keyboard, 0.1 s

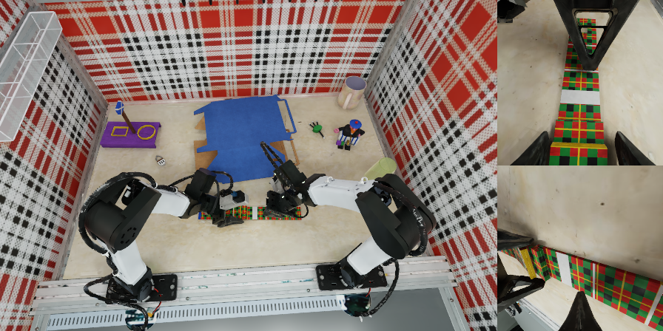R 58 847 324, -54 84 -3, 84 54 -6, 0. L -30 857 331, 80 60 0, 3 -4 -100, 65. Camera 874, 0 86 52, 100 0 0

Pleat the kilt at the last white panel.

R> d1 f1 w1 L> d3 r1 j1
